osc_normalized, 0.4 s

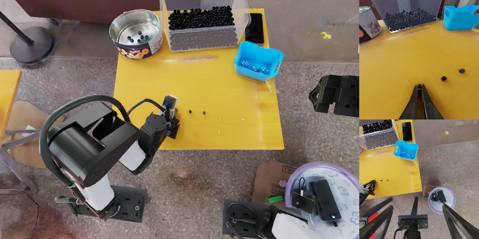R 267 -279 317, 45 -1 -89, -3 -100 -1, 92. L 323 74 13, 83 -29 -48, -33 -94 -1, 8. Camera 55 -5 713, 32 8 -94, 12 -99 -4

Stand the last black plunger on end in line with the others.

[0.076, 0.308, -0.205, -0.007, 0.113, 0.117, 0.44, -0.006, -0.002, 0.004, -0.014, -0.004, -0.006, 0.44]
